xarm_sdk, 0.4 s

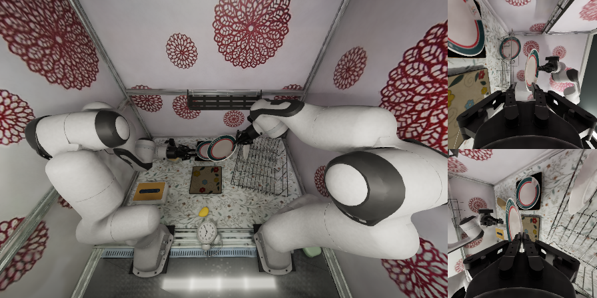R 425 -131 284, 2 65 -76, -2 -76 -65, 5. L 420 125 204, 0 -100 -5, 0 -5 100, 35. Camera -127 -51 896, 64 -1 -77, -1 -100 0
right.set_servo_cartesian([425.4, -131.2, 284.4, -139.1, -0.3, -1.8])
right.set_gripper_position(48)
left.set_servo_cartesian([419.8, 124.7, 204.2, 93.0, 0.0, 0.1])
left.set_gripper_position(351)

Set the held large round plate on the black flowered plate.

right.set_servo_cartesian([422.0, -117.3, 274.9, -135.1, -0.4, -1.3])
right.set_gripper_position(0)
left.set_servo_cartesian([419.8, 124.7, 204.2, 93.0, 0.1, 0.0])
